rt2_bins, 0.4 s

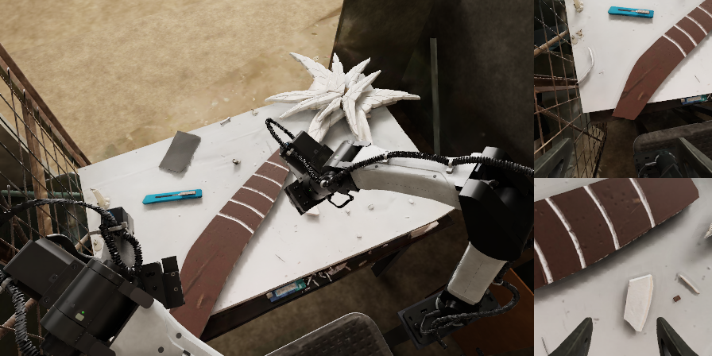R 347 -39 67, 32 7 -94, 21 -98 -1, 58. L 219 319 280, 40 -8 -91, -18 -98 0, 93. Camera 1 204 873, 45 -20 -87, -40 -92 0

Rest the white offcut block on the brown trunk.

0 125 124 118 128 133 115 95 128 128 128 128 128 128 0
